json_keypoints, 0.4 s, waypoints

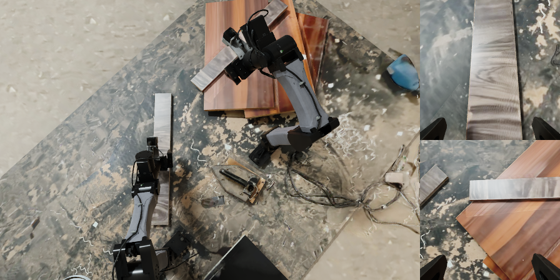R 279 -363 312, 47 0 -88, -2 -100 -1, 92. L 322 46 66, 47 -46 -75, -71 -70 -1, 92. Camera 61 -2 1062, 14 -14 -98, -72 -69 0
{"right": {"points": [223.1, -362.1, 418.2, 280.2, -306.6, 312.4, 277.7, -418.6, 311.6]}, "left": {"points": [266.0, 101.4, 156.4, 282.2, 6.4, 65.5, 361.8, 85.2, 66.4]}}

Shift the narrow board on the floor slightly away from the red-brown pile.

{"left": {"points": [263.8, 98.6, 97.9, 265.8, 14.5, -4.4, 345.6, 93.1, -6.1]}}
